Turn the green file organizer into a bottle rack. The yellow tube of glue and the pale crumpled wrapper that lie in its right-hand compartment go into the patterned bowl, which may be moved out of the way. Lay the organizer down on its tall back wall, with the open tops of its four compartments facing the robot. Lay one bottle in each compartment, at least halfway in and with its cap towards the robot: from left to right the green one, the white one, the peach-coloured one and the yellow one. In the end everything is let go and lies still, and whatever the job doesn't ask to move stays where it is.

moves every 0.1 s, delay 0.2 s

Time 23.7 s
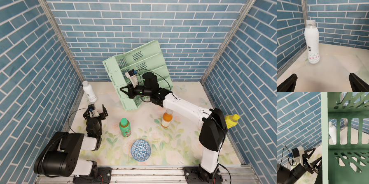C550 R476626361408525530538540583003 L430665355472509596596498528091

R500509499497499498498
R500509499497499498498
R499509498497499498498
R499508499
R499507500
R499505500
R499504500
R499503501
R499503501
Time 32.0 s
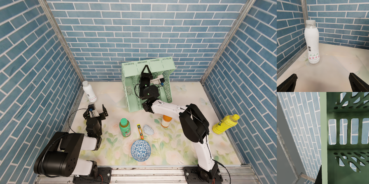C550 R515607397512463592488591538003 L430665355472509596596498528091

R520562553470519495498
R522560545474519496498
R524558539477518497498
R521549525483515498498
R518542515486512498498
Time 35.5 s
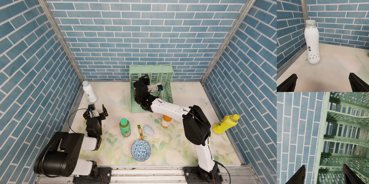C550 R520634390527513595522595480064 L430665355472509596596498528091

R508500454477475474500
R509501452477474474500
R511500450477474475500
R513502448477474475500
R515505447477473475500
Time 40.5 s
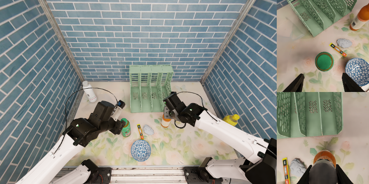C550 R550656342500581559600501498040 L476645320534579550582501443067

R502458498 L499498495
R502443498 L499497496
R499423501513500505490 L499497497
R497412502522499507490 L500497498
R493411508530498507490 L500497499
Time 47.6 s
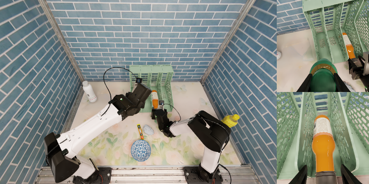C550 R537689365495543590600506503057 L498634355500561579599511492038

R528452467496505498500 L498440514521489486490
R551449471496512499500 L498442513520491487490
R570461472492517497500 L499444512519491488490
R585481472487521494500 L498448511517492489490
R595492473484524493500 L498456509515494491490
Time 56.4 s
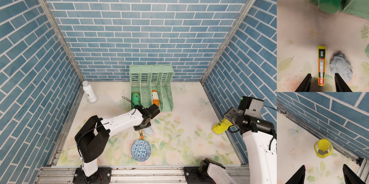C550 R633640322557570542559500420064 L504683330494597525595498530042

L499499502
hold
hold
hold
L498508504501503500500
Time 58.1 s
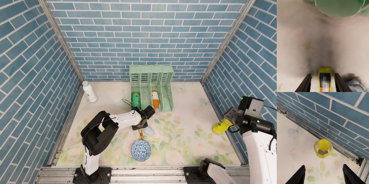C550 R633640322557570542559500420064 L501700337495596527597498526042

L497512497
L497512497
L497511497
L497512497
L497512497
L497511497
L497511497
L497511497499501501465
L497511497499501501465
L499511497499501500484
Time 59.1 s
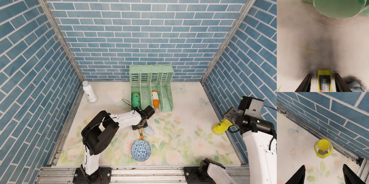C550 R633640322557570542559500420064 L501700337494596526597499526023

L500511497499501500485
L500511497499501500485
L500510497499501500485
L499496497
L499482497
L499462500498501498490
L499442504498500496490
L500435495495500493490
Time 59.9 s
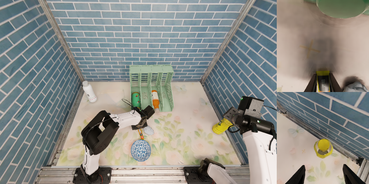C550 R633640322557570542559500420064 L500699336493597525597500526022

L499438480490500492490
L498453449481501492490
L498466426475502493490
L499474410470502493490
L503479402469501492490
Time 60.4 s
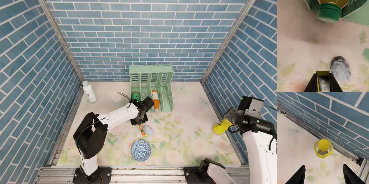C550 R633640322557570542559500420064 L501681331502599513596494527022

L506499406468501494490
L509516415469500496490
L509530438476499497490
L510537458483499497490
L509538478490498497490
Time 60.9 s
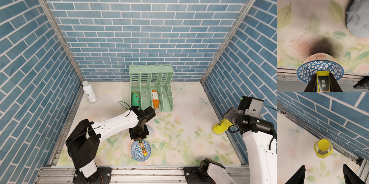C550 R633640322557570542559500420064 L503681303508598481597497525022

L509535489495498497490
L508520494498499496490
L507508496499500497490
L505501496
L503500495
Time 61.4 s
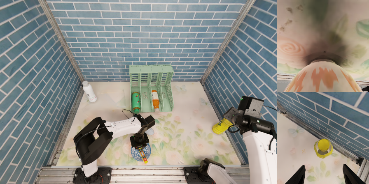C550 R633640322557570542559500420064 L505694296509595470596499527022

L502500495499500499515
L501500495499500499515
L501500495499500499512
L499500496
L499499496
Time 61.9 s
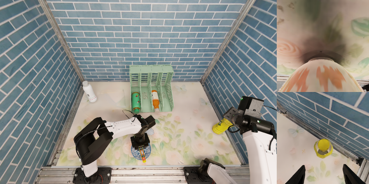C550 R633640322557570542559500420064 L506695296510595470596498527035

L499498498
L498484500
L498470502
L500451511504497501500
L504435521508494502500
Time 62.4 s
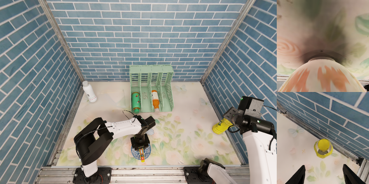C550 R633640322557570542559500420064 L505694294509595469596500527035

L509444532514488506517
L508461538517483512517
L506485540519479517528
L508502541519477520520
L510514542521475520521
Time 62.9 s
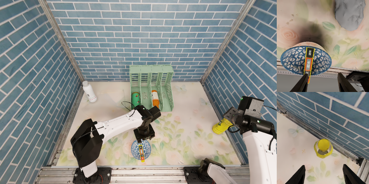C550 R633640322557570542559500420064 L513675306511598486592495539061

L512516545524473519511
L512513545525473517506
L511511544526474515500
L503506532519482512500
L495501521513489509500
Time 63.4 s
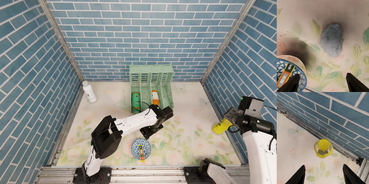C550 R633640322557570542559500420064 L522682319492599509577500564082

L491497512508494506500
L493495509505497504500
L495495508504498504500
L495496507504499503500
L496497506503500503500
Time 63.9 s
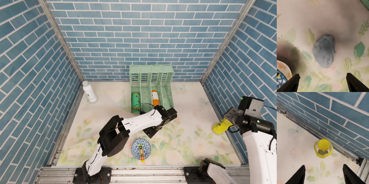C550 R633640322557570542559500420064 L522683323486598517570498571082

L496501503
L497501501
hold
hold
hold
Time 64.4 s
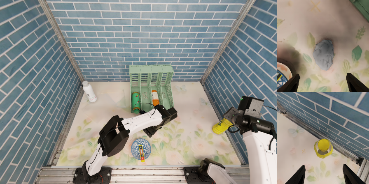C550 R633640322557570542559500420064 L521682324483597520570498571082

hold
L500509501
L500518502
L498529504
L496539504
L496539506
L498535509
L500527509501500497500
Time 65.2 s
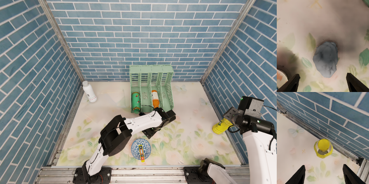C550 R633640322557570542559500420064 L519692324481596518570501571082

L501522508501500497500
L500518506
L499517505
L498515503
L498514503
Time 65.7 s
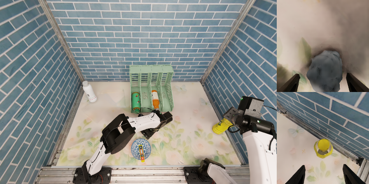C550 R633640322557570542559500420065 L519699327482597519570499572082

L498512502
L498512502
L498512502
L498512502
L498512502
L498512502
L498512502
L498512502
R507508505 L498512502500501499460
R514516510 L498511502500501499460
R522524517 L499511503500500499477
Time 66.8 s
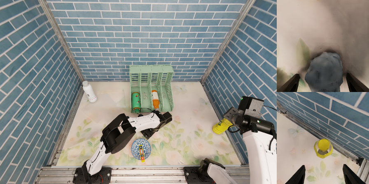C550 R633640322557570542559500419065 L518700326482597519570499571064

R525526523 L500511503501500498487
R525522526504498498500 L500511503501500498487
R524517527505497498500 L500510503501500498487
R517505521506497497493 L500496503
R510496515506497497493 L500482503
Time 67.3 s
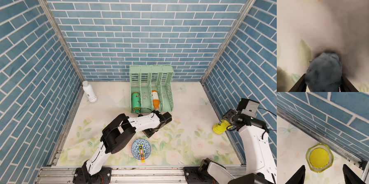C550 R642654326556574537557498418065 L518700326482597519570500571055

R505493508504498497486 L498463498500502497490
R503494505503499498490 L496445493499504496490
R503494503502500498486 L489434473494513493490
R503495502502500499491 L484430455489521489490
R502495501501500499467 L478440436484529488490
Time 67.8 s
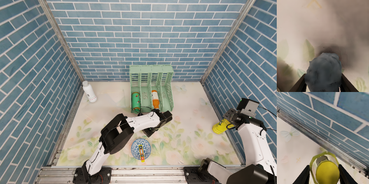C550 R644654329556571542559500419046 L517691325483597518573500569055

R502495501501500499467 L475455423481533489490
R502495501501500498468 L480483425479533490490
R502495501501500498469 L484504433479531491490
R501495500501500498469 L491524453483523492490
R501494500 L500533469488516492490
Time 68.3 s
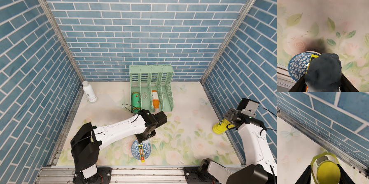C550 R644654329556572542560500420044 L507675303498600503591501540055

R501480500 L509533484494510491490
R501466500 L513530492497506490490
R498449500 L514520496499504491490
R498433504505500497490 L512512497499503493490
R482426512511494495471 L510505497499502494490
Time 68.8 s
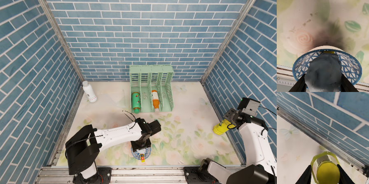C550 R643651328554575539560498420042 L504687296499600493596503529055

R466428516514489494472 L508502497499502495490
R446440521516483493474 L506502496499502496521
R436445522518480493475 L506502496499502496521
R435446523521479493476 L504502496499501497515
R438446524523480493477 L502501497
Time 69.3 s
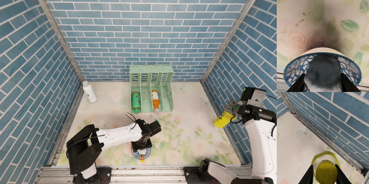C550 R628634334548569554574501433036 L506688296502600493596500528074

R440445526524481493478 L501484498
R440444528526481494490 L500468500
R439442530528482495490 L490448510502500499500
R438440530530482497490 L482432519505500498500
R436441530530482498490 L462433534507500500500
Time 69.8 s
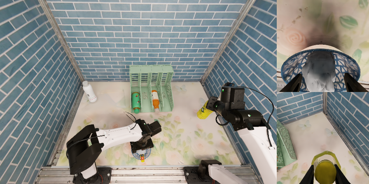C550 R599627342528561574593501464034 L507684295504600492596498526074

R435443531529483499490 L447442545509499503500
R434452533527483499490 L435457552510500507500
R432459534525484500490 L433465553511502508500
R440465531524487501490 L434468555512504508500
R447467528523489503490 L435468556513504507500
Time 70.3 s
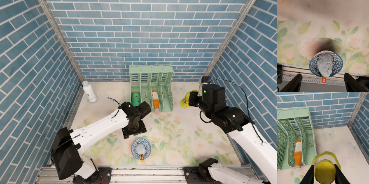C550 R572621351506547588600498495034 L491665313506600502595494531074

R468463520521494505490 L435468557514505507500
R484458514519499507490 L436468557515505507500
R494454509518501508490 L436469557515505508494
R496455507517502509490 L436471557515505508494
R497456506517502509490 L436474559515505508500
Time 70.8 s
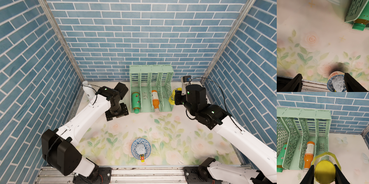C550 R559624356497543590600494506033 L469656334501599515595494532073

R497457506516502509490 L436477560514505509500
R497459506515502508490 L437477562515505509500
R497463504514501508490 L437475563517505508500
R497466503512500507490 L436474562518505508500
R498471502510500506490 L435473562518505508500
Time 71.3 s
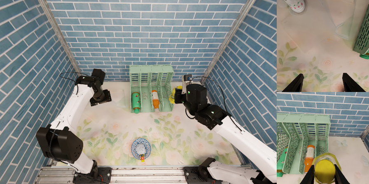C550 R559620358498538593600495504033 L441648357494595531595497530069

R499476501508500505490 L436473562519505508500
R499485501505500503490 L437473563519506507500
R499494501 L445476554518505506500
R498502501 L453477548517505506500
R498505500 L473481532513504504500
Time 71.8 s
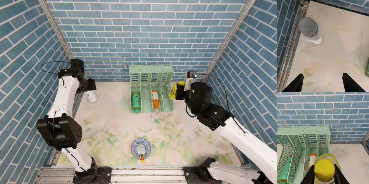C550 R559612358497528596600501503032 L415642378487587547596499528069

R498506500 L487483522510504503500
R498506500 L495486514507503502500
R499506500 L495487511506501502500
R499506500 L495487511506500502500
R499505500 L494489510506500501500
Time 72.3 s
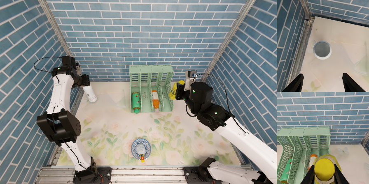C550 R559612358496528596600501503032 L409640383487584552597500525069

R499505500 L495491509505500501500
R499505500 L497494506503500501500
R499505500 L497497503
R499505500 L498499501
R499505500
